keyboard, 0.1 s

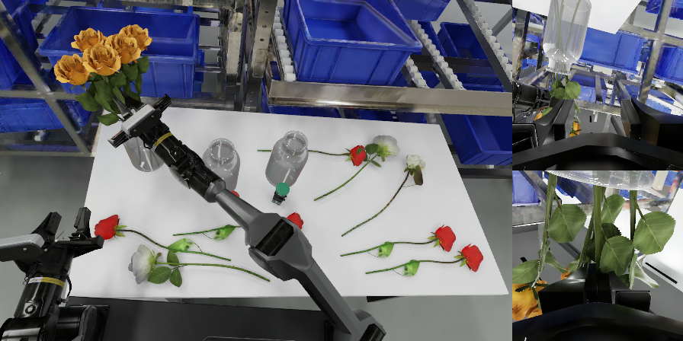R -235 566 466, -73 -21 65, -68 18 -71, 0. L -299 634 208, -8 24 97, -97 22 -13, 48. Camera 845, 11 88 47, 99 -13 0

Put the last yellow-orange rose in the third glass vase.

R> f2
